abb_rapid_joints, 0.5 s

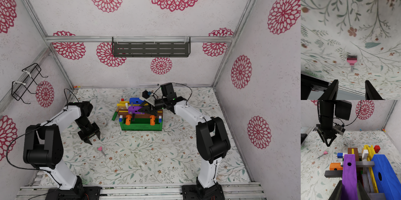R joints 22 108 82 -17 -58 -39, 378 2 215, 5 93 -36, 100 -4 3, 22. L joints -1 102 70 -72 10 -40, 257 266 80, -22 -17 -96, 63 -78 -1, 45. Camera -117 -51 881, 64 0 -77, -1 -100 -1
T_ROB_R: MoveAbsJ [21.8,107.9,82.0,-17.3,-57.5,-39.2], vmax, fine, tool0;
T_ROB_R: g_MoveTo 21.9;
T_ROB_L: MoveAbsJ [-1.5,101.5,70.5,-72.4,10.5,-39.8], vmax, fine, tool0;
T_ROB_L: g_MoveTo 44.9;

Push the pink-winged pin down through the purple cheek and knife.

T_ROB_R: g_MoveTo 0.0;
T_ROB_L: MoveAbsJ [-4.3,103.5,63.4,-62.7,10.1,-41.9], vmax, fine, tool0;
T_ROB_L: g_MoveTo 46.2;
